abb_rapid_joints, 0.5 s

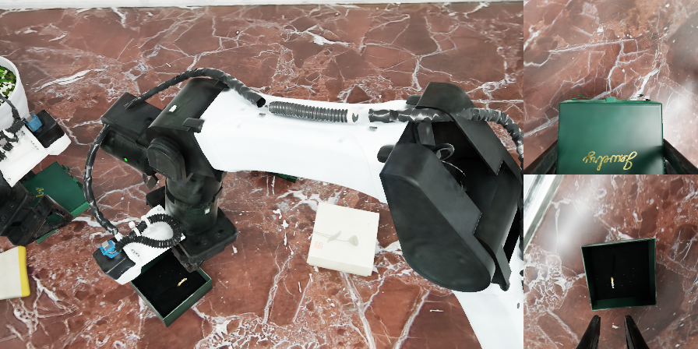R joints 60 122 100 -63 -10 -66, 187 79 79, -13 15 -98, 81 59 -2, 24. L joints 11 78 40 -34 27 52, 275 277 77, 36 -40 -84, -73 -68 1, 84. Camera -119 -12 727, 55 0 -83, -1 -100 0
T_ROB_R: MoveAbsJ [59.7,122.3,99.6,-63.0,-10.3,-65.8], vmax, fine, tool0;
T_ROB_R: g_MoveTo 23.9;
T_ROB_L: MoveAbsJ [10.8,77.6,40.1,-33.9,26.7,52.5], vmax, fine, tool0;
T_ROB_L: g_MoveTo 84.3;

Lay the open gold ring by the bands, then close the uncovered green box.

T_ROB_R: MoveAbsJ [61.7,125.9,99.6,-60.4,-10.3,-72.2], vmax, fine, tool0;
T_ROB_R: g_MoveTo 24.4;
T_ROB_L: g_MoveTo 82.2;
